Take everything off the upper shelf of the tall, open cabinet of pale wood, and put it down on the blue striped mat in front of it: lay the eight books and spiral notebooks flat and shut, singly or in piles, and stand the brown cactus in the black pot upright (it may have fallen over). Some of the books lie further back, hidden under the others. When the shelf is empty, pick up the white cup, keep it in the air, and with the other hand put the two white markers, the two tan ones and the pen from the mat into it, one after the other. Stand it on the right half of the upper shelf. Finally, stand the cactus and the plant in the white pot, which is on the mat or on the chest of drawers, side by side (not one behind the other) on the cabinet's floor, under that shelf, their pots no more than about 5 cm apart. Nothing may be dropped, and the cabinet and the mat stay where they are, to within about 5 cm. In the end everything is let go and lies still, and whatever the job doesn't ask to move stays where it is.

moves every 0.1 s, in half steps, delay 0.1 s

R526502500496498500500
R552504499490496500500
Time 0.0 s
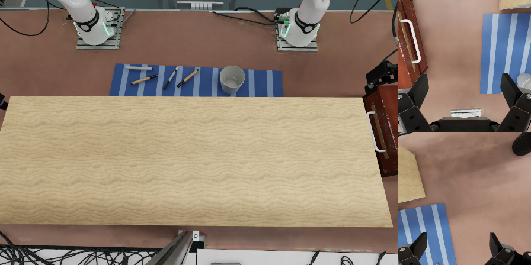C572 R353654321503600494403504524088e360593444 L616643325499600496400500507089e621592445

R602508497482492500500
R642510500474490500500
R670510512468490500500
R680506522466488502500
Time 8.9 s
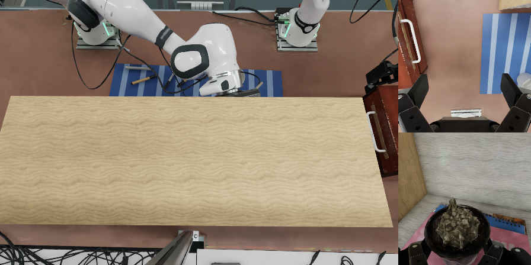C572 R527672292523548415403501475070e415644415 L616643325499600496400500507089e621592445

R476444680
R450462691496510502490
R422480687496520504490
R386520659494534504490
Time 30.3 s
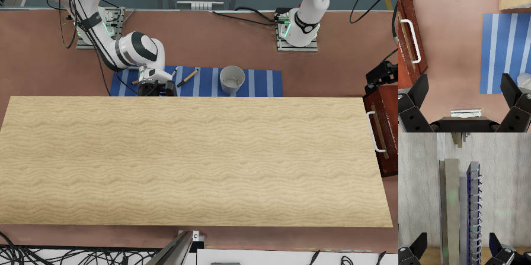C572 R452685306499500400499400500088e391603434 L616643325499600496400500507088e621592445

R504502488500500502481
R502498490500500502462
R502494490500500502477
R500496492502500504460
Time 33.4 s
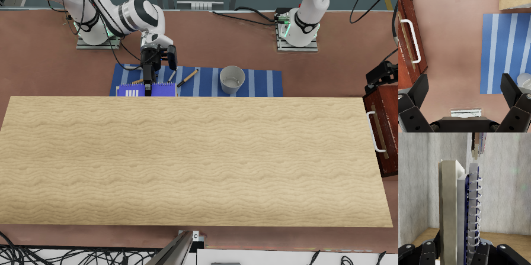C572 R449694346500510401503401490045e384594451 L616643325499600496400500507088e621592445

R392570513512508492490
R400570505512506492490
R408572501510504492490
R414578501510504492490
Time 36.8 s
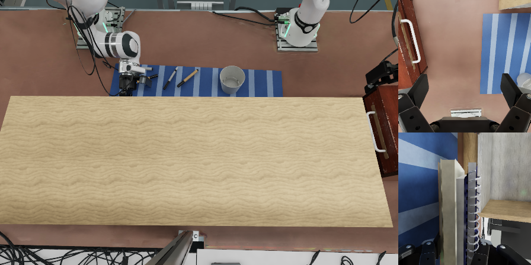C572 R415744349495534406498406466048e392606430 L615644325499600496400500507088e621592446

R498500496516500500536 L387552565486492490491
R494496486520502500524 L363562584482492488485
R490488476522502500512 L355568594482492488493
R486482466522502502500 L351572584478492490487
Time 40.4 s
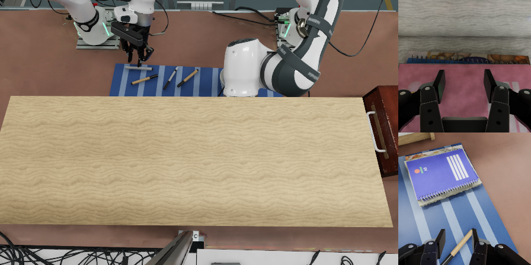C572 R427717400469588464414491551041e364588473 L523675274501561421400501500052e590615419

R542640540516598466500 L479550374510502502500
R538642536516592470500 L481554402514500502500
R534642532516584472500 L481552420514500502500
R524630520514560482500 L483540444508500502500
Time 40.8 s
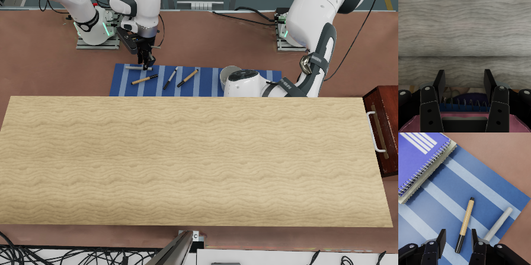C572 R432733407474595480445502583040e373589464 L522683257501565424400501500052e587633406

R516618510512538488500 L486532462
R510586500510522496500 L488526478
R508556490508512498500 L490522490
R506534484506508500500 L494518496
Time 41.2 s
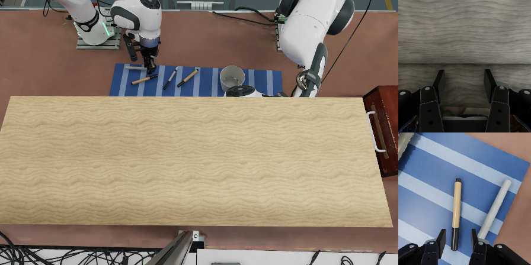C572 R434747411477597488462502592040e380592455 L521688252501566425400501500052e585646400

R508522478504506500500 L494518500
R508518478504504500500 L496518500
R506520478504504500500 L496518500
R504520482 L496518500
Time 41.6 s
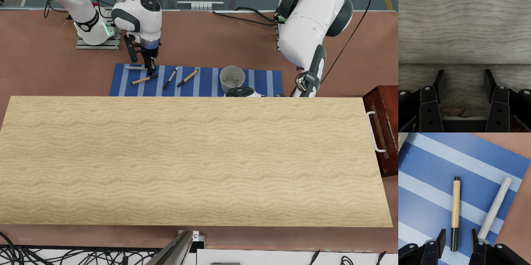C572 R434748411478597489463502593040e382593453 L521689251501566425400501500052e585647400

R504520490 L496518500
R504516496 L496518500
R504510502 L496518500
L496516500
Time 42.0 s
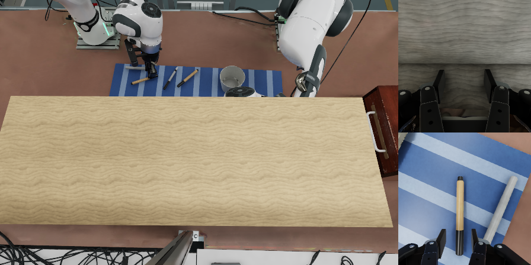C572 R435751409477597491465500594040e383594449 L521689251500566425400501500052e585647400

R500494502 L496516500
R498492502 L496516500
R498490502 L496516502
R498492502 L498516502
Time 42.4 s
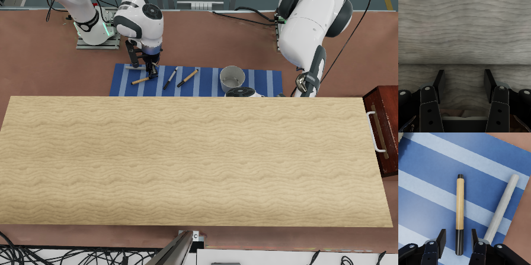C572 R435751409477597492464499593040e384595448 L520689251500566425400500500052e585647400

R498492502 L498516502
R498492502 L498516502
R498492502 L498516502
R496492502 L498516502
R496492500 L498516502
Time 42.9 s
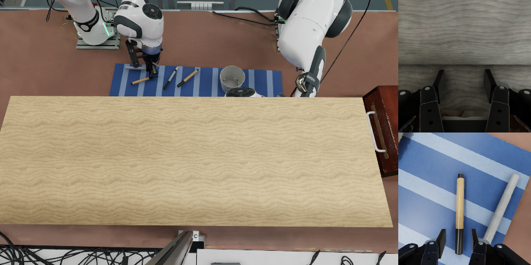C572 R435751409477597492464499593040e384595448 L520689251500566425400500501052e585648400

R496492500 L498516504
R494494502 L498516504
R492498504 L500516504
R494500504 L500516504
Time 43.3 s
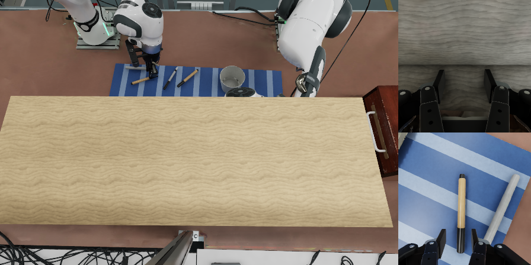C572 R435750408478597491464500593040e384594449 L520689251500566425400500501052e585648400

R496500504 L500516504
L498516504
L498516504
L500516504
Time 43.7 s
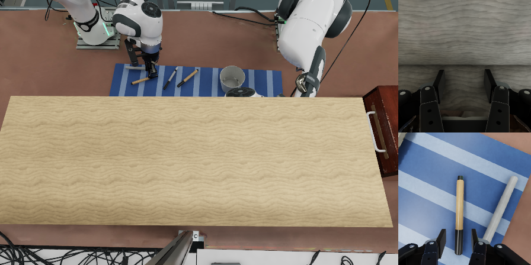C572 R435750409477597491464500593040e383594450 L520689251500566425400500501052e585648400

L498514516510500500500
L498512528516500500500
L500510538522500500500
L501508548526498500500
L501508554526498500500
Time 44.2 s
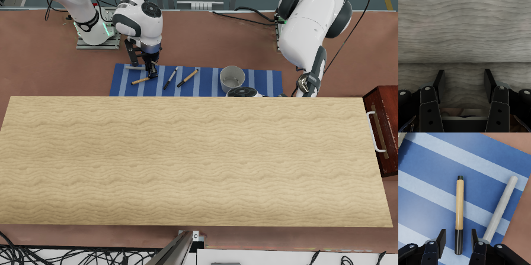C572 R435750409477597491464500593040e383594450 L520689252499569428400500502052e585648400

L501508556524498500500
L500500500500500500500
hold
hold
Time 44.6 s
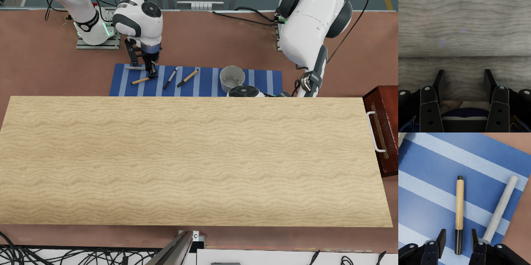C572 R435750409477597491464500593040e383594450 L520689254498572430400500502052e585647400

hold
L500502508504498500500
L502504518508496500500
L502506526512496500500
L502506534514496498500
L502506540514496498500
L503506546514496498500
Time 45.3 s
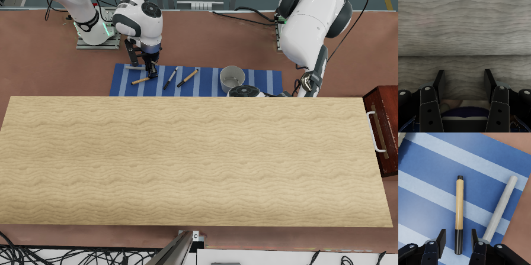C572 R435750409478597491464500593040e383594450 L520689254498572431400500502052e585647400

L503508552516496498500
L503508560516496498500
L503508564516496500500
L503508568518496500500
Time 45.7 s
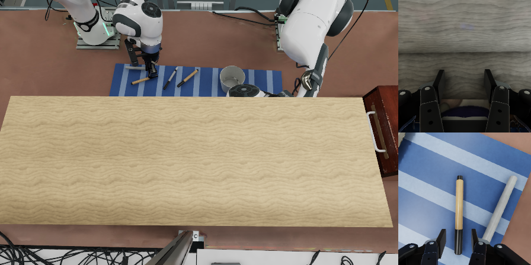C572 R435750409477597491464500593040e383594450 L520689255498574432400500503052e585645400

L503508568516496500500
L505508568516496500500
L505508568516494500500
L507508568516494500500
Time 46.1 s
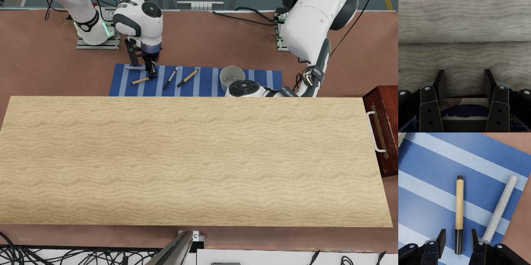C572 R435750409477597491464500593040e383594450 L519689259498576435400500503052e586640402

L507510568516494500500
L507510568514494500500
L509510562514494500500
L509510556512494500500
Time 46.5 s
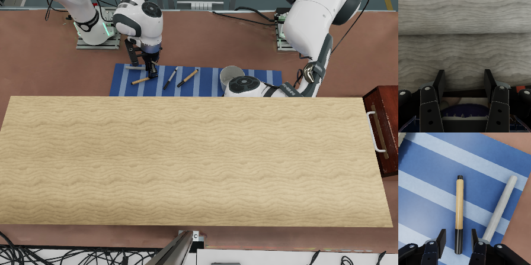C572 R435750409477597491464500593040e383594450 L519689262498577437400500503052e587637403

L508508534510494500500
L508506514506494498500
L508506512506494498500
L508506512506494498500
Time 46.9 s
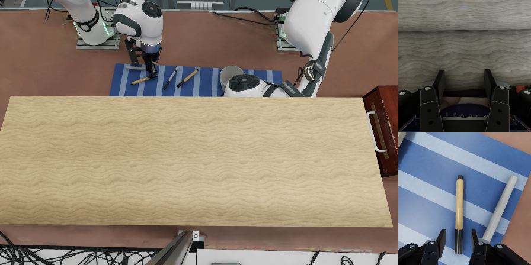C572 R435750409477597491464500593040e383594450 L519689263498578437400500503052e587635404

L508506512506494498500
L506506514506496500500
L506504514506496500500
L506504514504496500500
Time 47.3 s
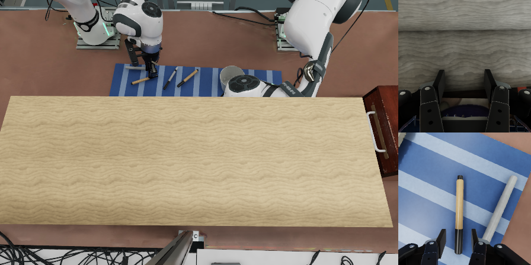C572 R435750409477597491464500593040e383594450 L519689263498578438400500502052e587636404

L506504514504496500500
L506504514504496500500
L506504514504496500500
L506504514504496500500
L506504514504496500500
L506504514504496500500
L506504514504496500500
L506492508494496500500
L506480500482496500500
L506444520466496500500
L507410544454496499500
L511396600456502493500
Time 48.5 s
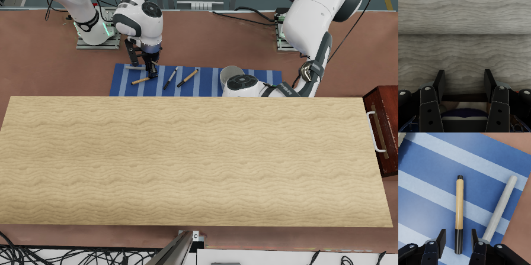C572 R435750409477597491464500593040e383594450 L518688262498573432400499501052e587633406

L520388652464506488500
L530406692472510484500
L538428714478514482500
L542450716484524472500
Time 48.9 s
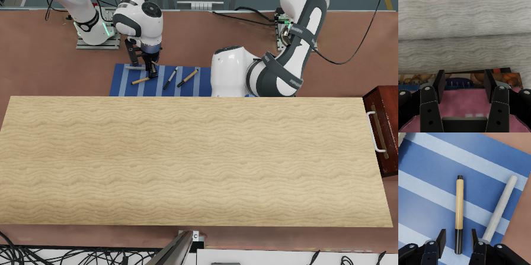C572 R435750409477597491464500593040e383594450 L515677277501558418400508504052e586617420

L542466710486534462500
L544472674489546448505
L546472639489554438505
L545470613491558430509
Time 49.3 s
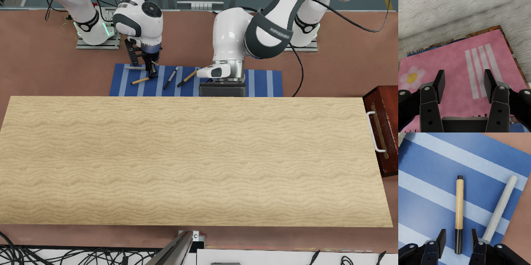C572 R435750409477597491464500593040e383594450 L517674303499552414406530519054e593601437

L543468598489562426500
L535470594487562424509
L529474594485562422505
L521494584473548422512
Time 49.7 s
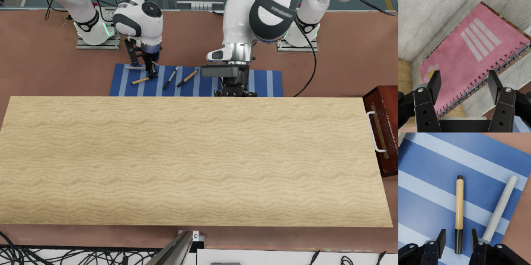C572 R435750409477597491464500593040e383594450 L521673314495549413434563540064e600595445

L517512572457534424508
L513534558443520429515
L503548548433512433508
L494554536433510441513
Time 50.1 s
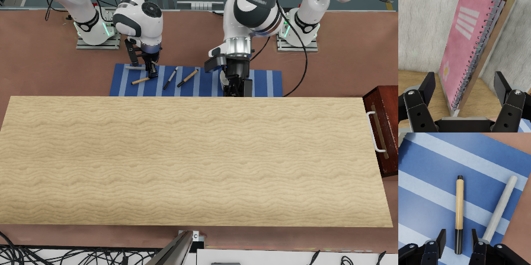C572 R435750409477597491464500593040e383594450 L525676322499532405472591531078e601594448

L488556524437510449506
L486560500456510467506
L488558480472510482500
L488532478486510494500
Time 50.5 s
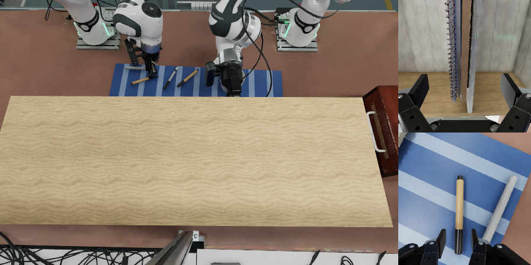C572 R435750409477597491464500593040e383594450 L526687325503504400499600504088e589599446

L488502480492508500500
L486480488496508504500
L486472492498510504500
L490474496498510504500
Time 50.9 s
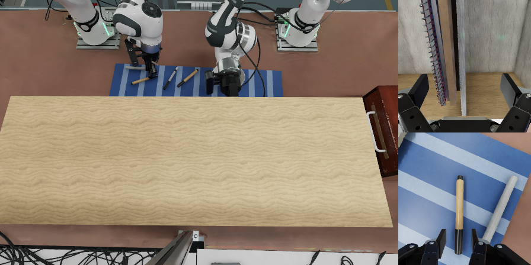C572 R435750409477597491464500593040e383594450 L525692323503500400502600500088e584604442

L492478498498510504500
L496482500500508504500
L500488502502506504500
L502494506
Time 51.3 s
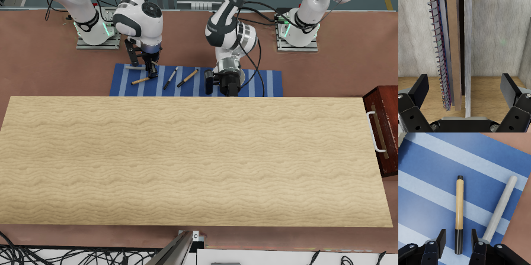C572 R435750409477597491464500593040e383594450 L524690322501498400501600498088e584603443

L504498508
L506502508
L504504506
L502504502
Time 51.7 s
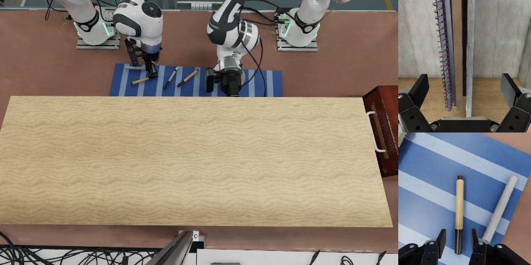C572 R435750409477597491464500593040e383594450 L524689323499499400500600499088e586602443

hold
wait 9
L498500482
L498500468
L497500452
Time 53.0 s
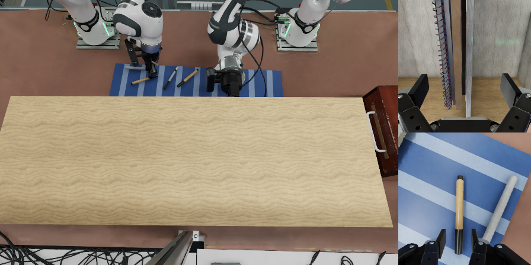C572 R435750409477597491464500593040e383594450 L524689323499499400500600499088e586602443

L497504440
L495508434
L493512430
L491514430
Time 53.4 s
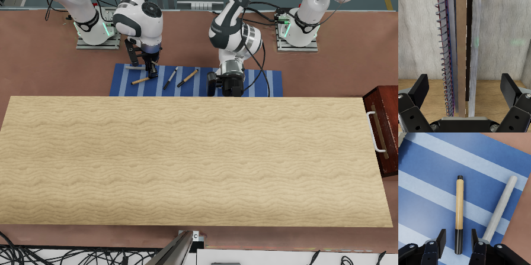C572 R435750409477597491464500593040e383594450 L525687316499499400499600499088e586603441

L489516432
L489516434
L489514438
L489514454
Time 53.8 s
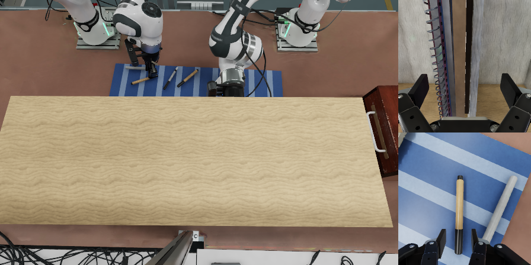C572 R435750409477597491464500593040e383594450 L525688308499499400499600499088e584605437

L490512468
L490504482500500498477
L490496488500500498477
L490488490500500496460
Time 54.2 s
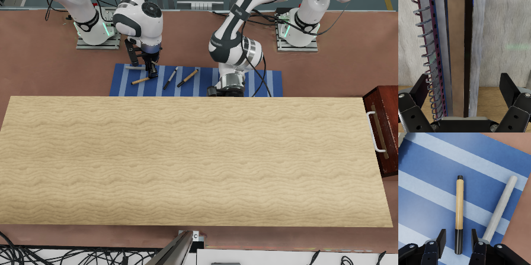C572 R435750409477597491464500593040e383594450 L525688304499499400499600499078e583607435

L492484492502500496471
L494488494502500496460
L496494496502500496460
L500506498504500494461
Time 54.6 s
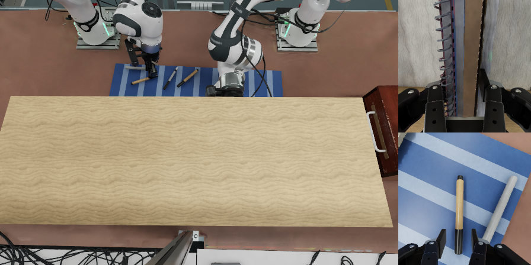C572 R435750409477597491464500593040e383594450 L524684303499498400498600498035e584607435

L502512498504500494469
L502512498504500494469
L502512498504500494469
L502512498504500494490
L502512498504500494490
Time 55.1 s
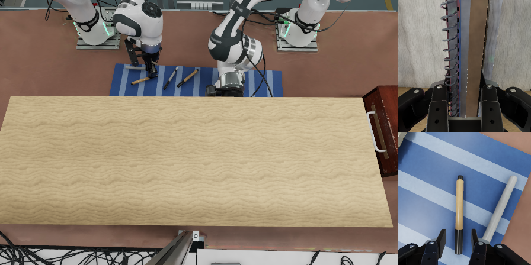C572 R435750409477597491464500593040e383594450 L524684303499498400498600498031e584606436

L502512498
L502512498
L502512500
L502512500
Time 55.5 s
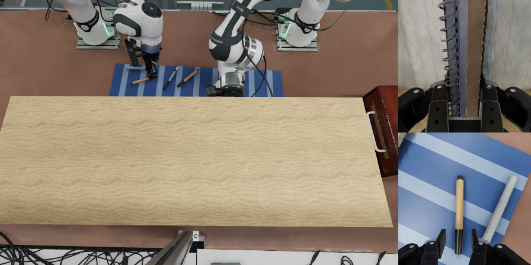C572 R435750409477597491464500593040e383594450 L524684303499499400500600499031e584606436

L502512500
L502512500
L502512500
L502512500
L502512500
L502512500
L502512500
L502512500
L502512500
L502512500
L502512500
L502494510
L502478520
L501474560
L501472598
L502474640
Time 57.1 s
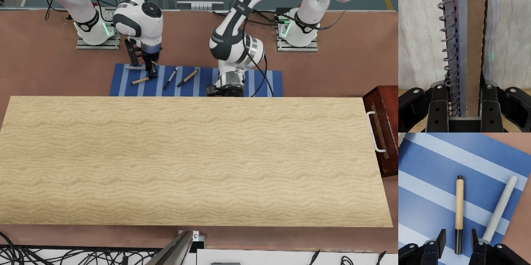C572 R435750409477597491464500593040e383594450 L524684304498500400501600500031e585605437

L504474668
L508474682
L514474682496496502490
L518486676498494502490
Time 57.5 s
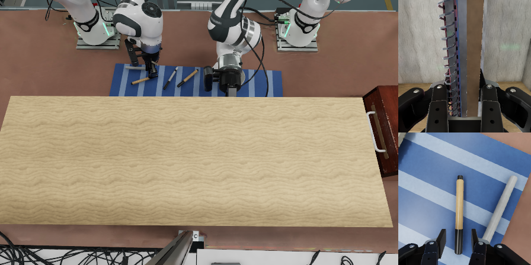C572 R435750409477597491464500593040e383594450 L521684323497501400502600501031e589600445

L520496668500490504490
L513540628508484504490
L507580592514476506490
L499590546512470506490
